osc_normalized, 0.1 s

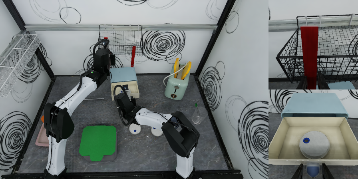R 419 -16 138, 86 10 -50, 11 -99 0, 30. L 594 88 349, 99 2 -12, 1 -100 -6, 18. Camera -132 -48 895, 63 -2 -77, -2 -100 1

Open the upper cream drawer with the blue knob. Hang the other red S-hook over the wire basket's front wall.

[0.000, 0.000, 0.000, 0.000, 0.000, 0.000, 1.00, -0.002, 0.000, -0.009, 0.000, 0.000, 0.000, 1.00]
